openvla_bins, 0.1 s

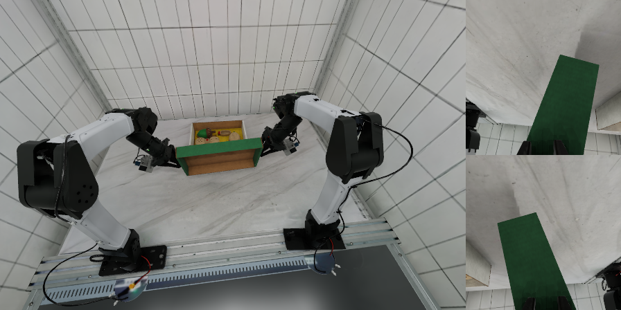R 115 -11 717, -53 65 54, 12 69 -71, 16. L -209 33 682, 55 54 63, -15 -68 72, 15. Camera 675, 0 -66 -75

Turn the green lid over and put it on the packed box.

127 119 131 140 128 128 42 127 120 132 140 127 129 41
